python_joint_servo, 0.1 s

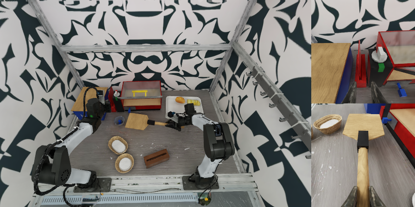R joints 5 99 57 -25 -57 -65, 333 -135 98, 13 85 -51, 99 -15 2, 19. L joints -7 82 51 11 -7 0, 451 268 214, 94 0 -35, -2 -100 -4, 23. Camera -120 -47 884, 63 -1 -78, -2 -100 0
right.servo_j([0.081, 1.730, 0.986, -0.431, -1.000, -1.131])
right.gripper.move(0.019)
left.servo_j([-0.123, 1.431, 0.889, 0.196, -0.115, -0.002])
left.gripper.move(0.023)

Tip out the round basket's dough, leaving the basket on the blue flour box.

right.servo_j([0.093, 1.754, 0.981, -0.401, -0.978, -1.108])
right.gripper.move(0.000)
left.servo_j([-0.188, 1.312, 0.781, 0.062, -0.130, 0.022])
left.gripper.move(0.024)
